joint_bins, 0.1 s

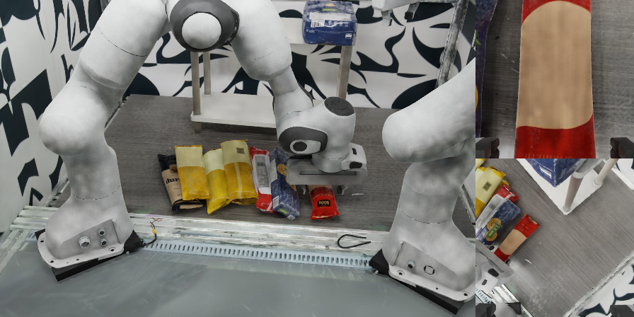R joints -27 -33 -15 -134 -7 102 13, 382 -320 454, -1 2 -100, 72 -69 -2, 78. L joints -38 35 16 -123 8 158 -43, 197 -166 49, 21 3 -98, 11 -99 -1, 78. Camera -879 -59 826, 84 9 -54, 11 -99 0

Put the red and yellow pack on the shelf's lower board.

128 128 128 128 128 128 128 255 128 129 128 129 128 129 128 255
